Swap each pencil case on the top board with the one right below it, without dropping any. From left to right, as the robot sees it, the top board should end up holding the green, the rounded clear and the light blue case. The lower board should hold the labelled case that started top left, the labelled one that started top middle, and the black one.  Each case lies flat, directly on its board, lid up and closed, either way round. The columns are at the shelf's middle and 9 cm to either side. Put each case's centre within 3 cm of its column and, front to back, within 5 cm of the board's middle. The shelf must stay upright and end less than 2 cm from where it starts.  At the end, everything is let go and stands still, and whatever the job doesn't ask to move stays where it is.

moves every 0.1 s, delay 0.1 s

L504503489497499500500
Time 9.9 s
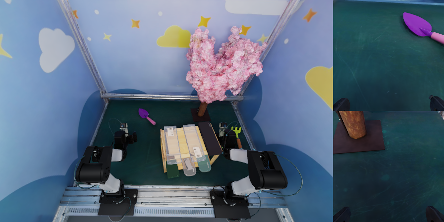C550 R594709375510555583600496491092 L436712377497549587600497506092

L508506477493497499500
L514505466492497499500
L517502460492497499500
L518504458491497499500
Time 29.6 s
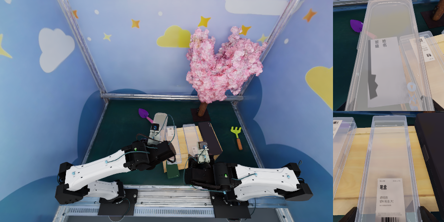C550 R539667319492558581600501509071 L489656331508564577599501488075

R501506498499499498487
R501506498499500498487
R503504497
R505502497499501498490
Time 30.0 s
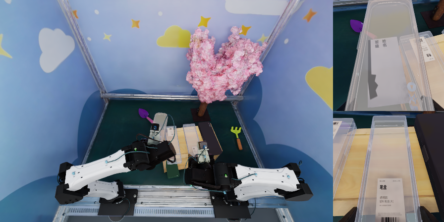C550 R539667319492557582600501508071 L489656331508564577599501488075

R506497496
R507494496501501498490
R503488494
R499483493501499499490
R498483495
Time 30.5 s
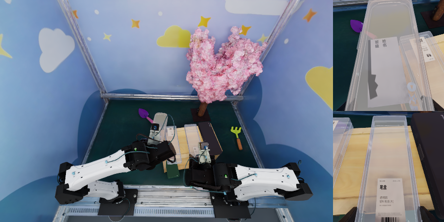C550 R540667318495558581600499508071 L489656331508564577599501488075

R499484497
R499485499502499503490
R498486500502499503490
R497486500502499503490
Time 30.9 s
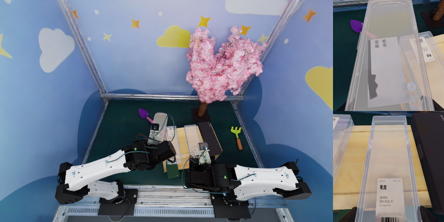C550 R541666318495559581600497508071 L489656331508564577599501488075

R497486500502499503490
R497487500502499503490
R498490501503500503490
R499493501503500502490
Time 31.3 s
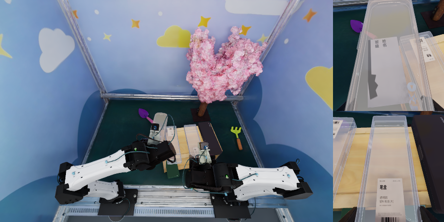C550 R540664317493559581600499509071 L489656331508564577599501488075

R500495502
R500495503
R500495503
R500496503
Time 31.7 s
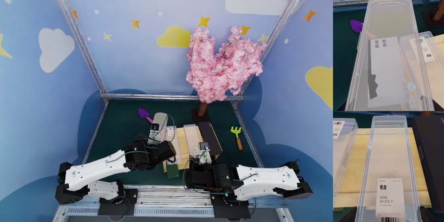C550 R540663317493558581600499509071 L489656331508564577599501488075

R500497502
R500498501
hold
hold
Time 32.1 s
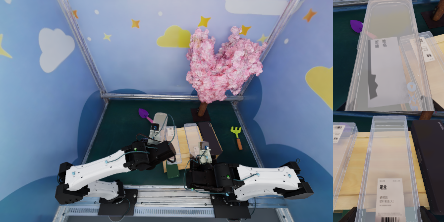C550 R540663317493557582600499509071 L489656331508564577599501488075

hold
hold
R503497493500494498490
R506493486500487496490
R511490479500480496490
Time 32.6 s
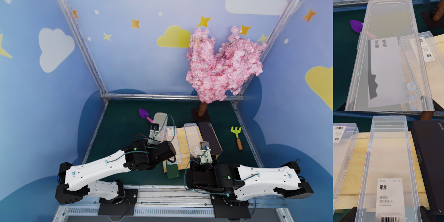C550 R540660315486556582599502516071 L489656331508564577599501488075

R515490475500476495490
R517496474500475493490
R516502473500474492490
R513508473499474490490
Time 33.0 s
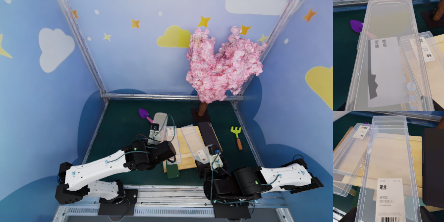C550 R544654306463554575591504542071 L489656331508564577599501488075

R510511473499474490490
R506513473499475491490 L499499500
R503513472498475492490 L498498499499500500490
R493513468498476493490 L504488501498497498490
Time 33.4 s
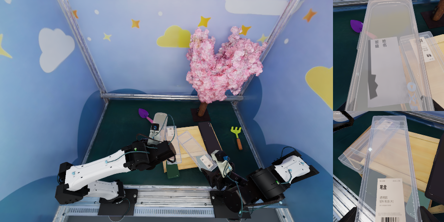C550 R546653299446554565579504561071 L489656331508564577599501488075

R486511465498476495490 L509480504497495496490
R478512460499477497490 L522481505499493496490
R473511457500477499490 L529488505500491497490
R477511464499483499490 L522498503500492499490
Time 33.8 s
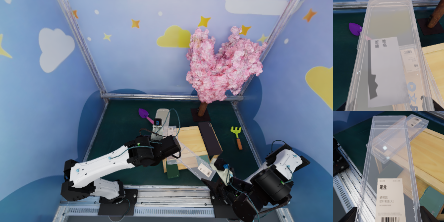C550 R540653289432553550561503579071 L498648333506563577600496495075

R478514466499486499490 L525505500500493500490
R479517465498487498490 L526507499501493499490
R478521462498487498490 L535507499502493498490
R483517470497490498490 L524507499502494499490
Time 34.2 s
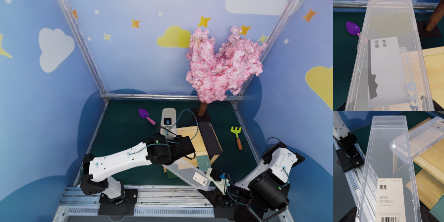C550 R536655282427552544553503585071 L508649333504563578600495499075

R487523473495493497490 L523510499502494499490
R491529475493495496490 L524510499502493498490
R493537473491495495490 L533511500503493498490
R495531477492496495490 L524512499502495500490
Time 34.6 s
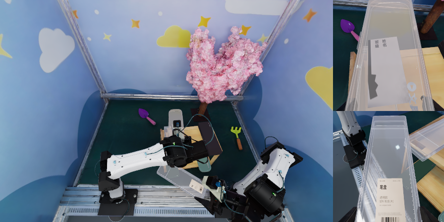C550 R533660277426553540550504587071 L518652333502561579600492504075

R499533483491499495490 L522515499501495500490
R503537487491501494490 L522515499502495500490
R506546489492503492490 L531516500503494498490
R505537489493502493490 L522515499502496500490
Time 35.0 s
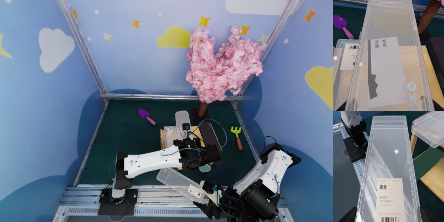C550 R534670275429558539552506585071 L530657332501560580599488508075

R510536497495505494490 L517520499501496501490
R515538506496509494490 L513520499500496501490
R516538509498509493490 L512516500501496501490
R516534511499510493490 L507515501500498504490
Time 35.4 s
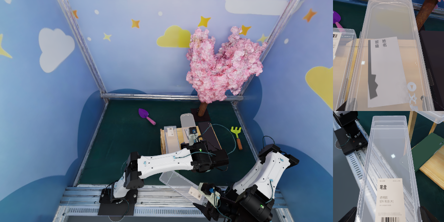C550 R536678276434562543558506581071 L536662332500560580599486511075

R514529510499509495490 L500513501499501507490
R515529511499510495490 L497510501499501507490
R515529513500511495490 L497510502499500506490
R514528513501512496490 L499515500498500505490
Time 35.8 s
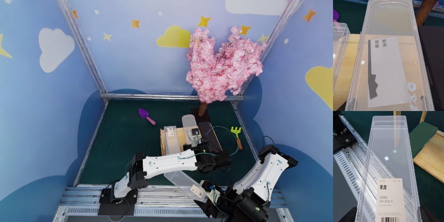C550 R539683279438563547565508575071 L537664332499560580599488511075

R513528514501513496490 L500519499497501504490
R508526515502514498490 L500520499497501503490
R504524517502515500490 L498520498496501504490
R501523520503516500490 L496513498497501504490
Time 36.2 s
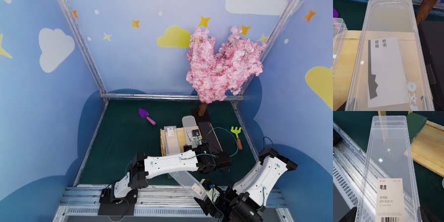C550 R541690282445564554574507567071 L538668332498560580599489511075

R500522522503516501490 L494508499497500504490
R499521523504515500490 L493508498497500505490
R498520523505514499490 L493507498498501505490
R498520524506514499490 L493507498498501505514
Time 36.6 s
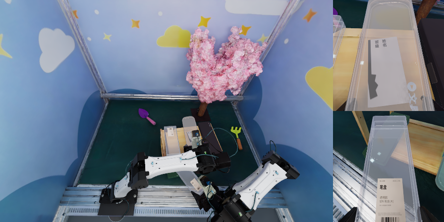C550 R540695289455562565585506553071 L538668332498560580599489510075

R497520524506514498490 L493507498497500505510
R498520524506513498490 L493506499497500504508
R497519525505513498490 L493506498497500505500
R498520525505512498490 L492501497498500505500
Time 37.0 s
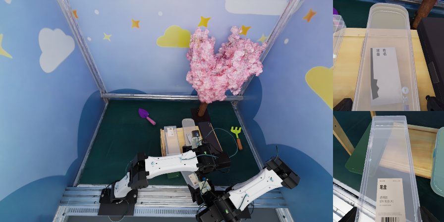C550 R538699296467559574592505538071 L538668332498560580599490510085

R498520525505512498490 L491496496498500505500
R497520524504511498490 L497487494499500497500
R496520524504510498490 L504478493500499489500
R495524529503510497490 L498475490499502488500
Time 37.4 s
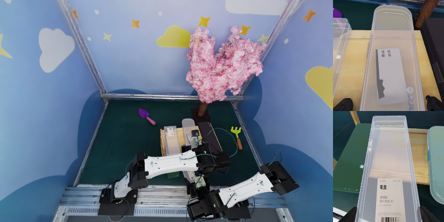C550 R536704304478556580597505524071 L536666332497560580599492511085

R495528533502511497490 L489471489498503489500
R498526528500507496490 L483474488498505492506
R499521520498502496490 L482479490497505495507
R500517509497498497490 L484490491496505498500
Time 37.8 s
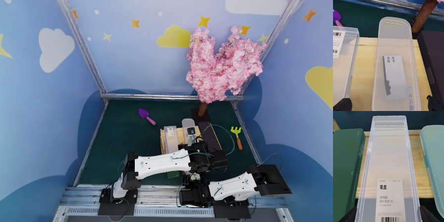C550 R535709314489555583599504511071 L531658330503560580598484509091

R501518503495497496490 L485496493496505500500
R504520499494497495490 L484498493496505501500
R506521498493498495490 L483496494496505501500
R509519498494499494490 L482494494496506500500
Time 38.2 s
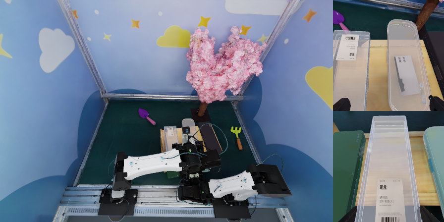C550 R534711315487556582599504513071 L525656329504561579599487505091

R511517498496500494490 L481495495496506500500
R511515498496499494490 L480496496496505500500
R510514498496499494490 L480496497496505500500
R510514498496499494519 L481498497496505501500
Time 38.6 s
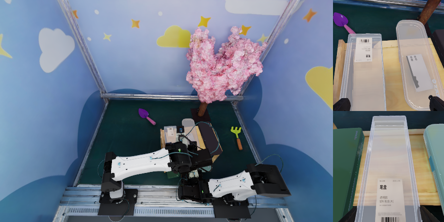C550 R534711316488556582599503512071 L517654328505563578599490501091

R510513497496499495519 L480499497496505501500
R510513497496499494515 L480499497496505501500
R511513497496499494500 L480499497496505501500
R512510495497500495500 L481499497496506500500
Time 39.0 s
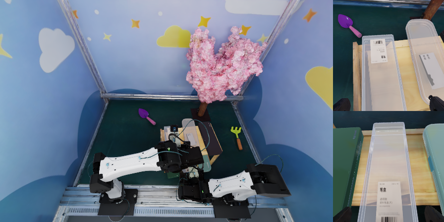C550 R535712316489557582599502512090 L510653328506564577600494498091

R512505493497501495500 L481500496496506500500
R511497488498502496500 L482500496497506500500
R510489484498501497500 L483500497497506500500
R511484482497501498500 L479501497497507501500
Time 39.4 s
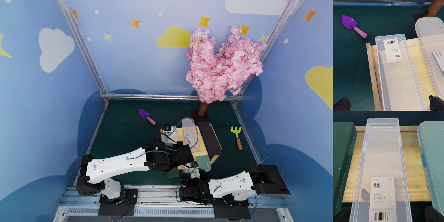C550 R537712313491558581599499512090 L502653328508565576600496493091

R517483483497502499500 L474501496496508502500
R526489488496503498500 L468500495497510502500
R531494492496504497500 L468499495497510501500
R531498495495504497500 L472501496497510501500
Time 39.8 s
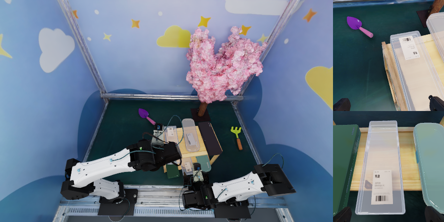C550 R541706309490558580599502511090 L490652327510566574599499488091

R527502495496503496500 L484502497497509501500
R524505497496502495500 L490504497498507501500
R520506498497501495500 L494504497498506500500
R518506499497501496500 L493503498498504499500
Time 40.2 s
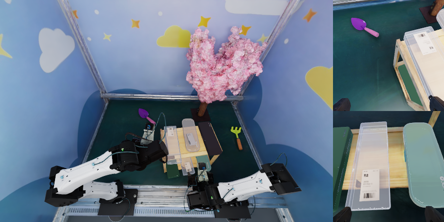C550 R546705309491560580600503509090 L482652327511567573598503482091

R515505499497501496500 L494501499499503498500
R513505499497501496500 L496501499499503497500
R513505499497500496500 L497502498498503498500
R513505499497500496500 L498502499498502497500
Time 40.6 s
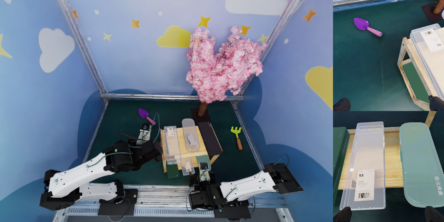C550 R547705309491560580600503509090 L478652327511567574598503482091

R514505499498500496500 L498502499499502497500
R512506498498500495500 L499502498499502498500
R511506498498500495500 L502502498499502497500
R510506499498500495500 L504501499498502497500
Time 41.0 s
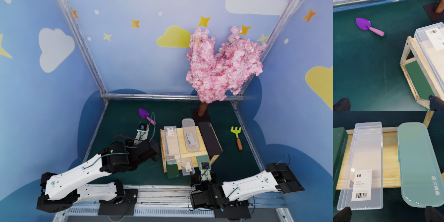C550 R549705309491560579600503509090 L476652327511566574598504482091

R510506499498500496500 L505502499498502497500
R509506499498500496500 L505502499498502497500
R508505498498500496500 L506501499498502497500
R507505498498501496500 L506501499498502497500
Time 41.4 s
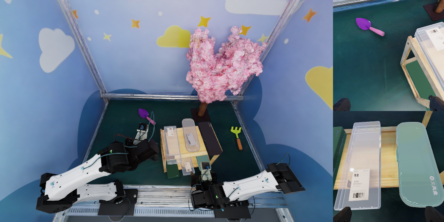C550 R550705309491560579600502509090 L476652327512567573598504481091

R505503499498501497500 L506501499499501497500
R503503499 L505500500
R502502499 L503500500
R500501500
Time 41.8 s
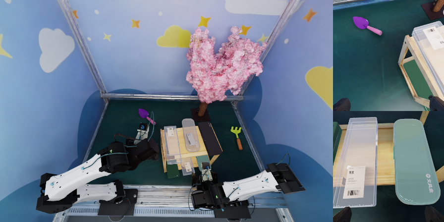C550 R551706309493562578600500509090 L477652327514568572598502480091

hold
hold
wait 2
R503499501502501501500
R507499502504503501500
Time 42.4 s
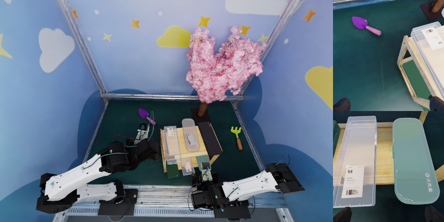C550 R551706309494562578600500508090 L477652327514568572598501480091

R514500505504503500500
R518501508504503498500
R526501511503502498500
R530502513502501498500
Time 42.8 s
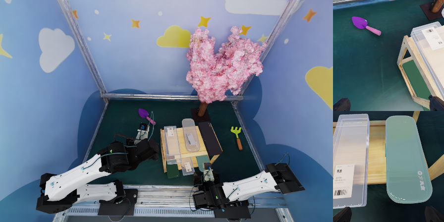C550 R557708310497562578600499505090 L477652327514568572598501480091

R522503513502499500500
R510505512502497501500
R499507510502496501500
R493508509502495501500
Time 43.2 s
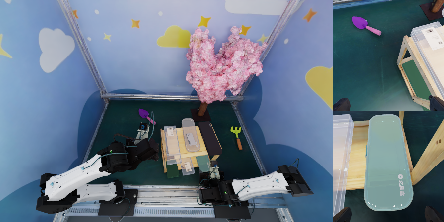C550 R563711313497562578600501503090 L477652327514568572598501480091

R490508509502495501500
R488508510501494502500
R488508511501494503500
R487508511501493503500
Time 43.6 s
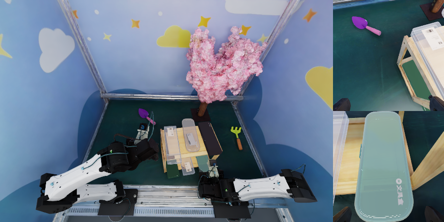C550 R564715316497562578600499505090 L477652327514568572598501480091

R486506509501493503500
R486504509501494503500
R489501506502496503500
R492498505502498503500
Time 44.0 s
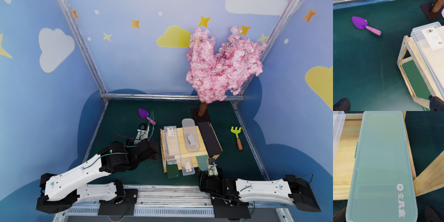C550 R564718319496562578600498507090 L477652327514568572598501480091

R493496503502498503500
R493496503502499503500
R494496502502499503471
R494496502501499503471
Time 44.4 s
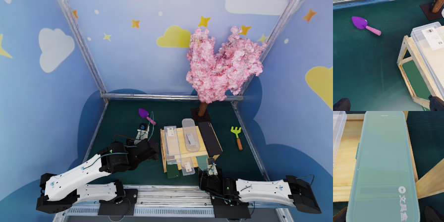C550 R564718319495562579600498508076 L477652327514568572598501480091

R495496502501500503485
R496496502501500503487
R499493501503501502487
R501489500504503502487
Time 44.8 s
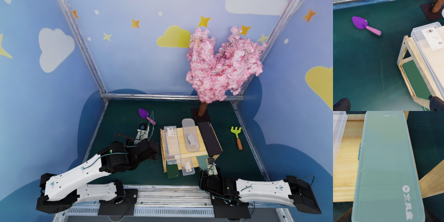C550 R563718319494562579600498508075 L477652327514567573598501480091

R498485495504502502490
R493480492504501503490
R492480496504502503490
R497483501505504504490
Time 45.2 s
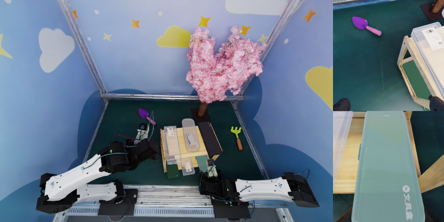C550 R561716315492563578599499511075 L477652327514567573598501480091

R501487505506505503490
R501488505506504502490
R499488505506503502490
R498488505505502502490
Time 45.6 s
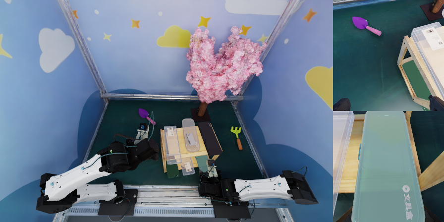C550 R562715315493562578600500509075 L477652327514567573598501480091

R497489504504501502490
R497491503503501502490
R499495502
R500498501
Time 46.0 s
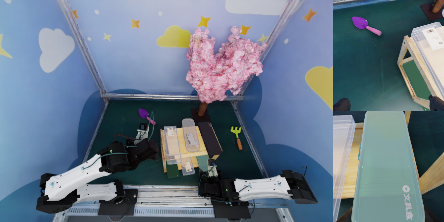C550 R562713317494559581600501507075 L477652327514567573598501480091

hold
hold
hold
R502495500508500499490
R503489501517500498490
